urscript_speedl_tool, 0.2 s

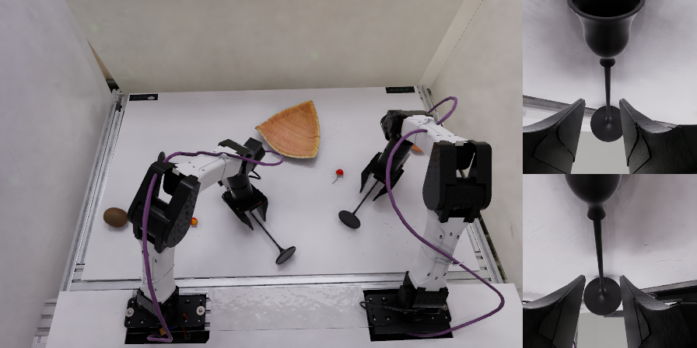R 303 845 420, -15 97 -21, 78 -1 -63, 41. L -38 849 334, 13 96 -23, 80 3 60, 42. Camera 888, -2 87 50, 100 2 0

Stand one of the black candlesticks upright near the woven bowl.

speedl(in_tool([0.001, 0.002, 0.024, 0.03, 0.03, -0.02]), a=5) # right
rq_move(137) # right
speedl(in_tool([-0.001, 0.000, 0.026, -0.01, 0.01, 0.01]), a=5) # left
rq_move(137) # left
